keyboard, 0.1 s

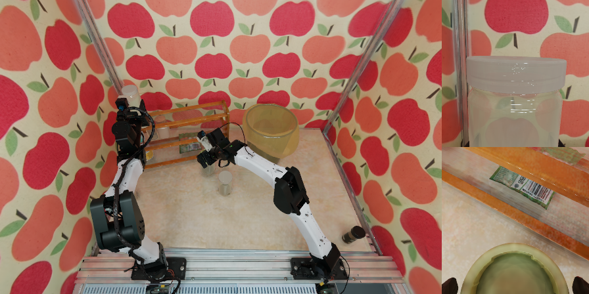R -68 743 587, -47 74 48, 71 0 70, 95. L -335 472 628, -11 -27 96, 99 -1 12, 54. Camera 883, 0 76 65, 100 0 0

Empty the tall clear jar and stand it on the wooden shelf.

R> x3 L> x12
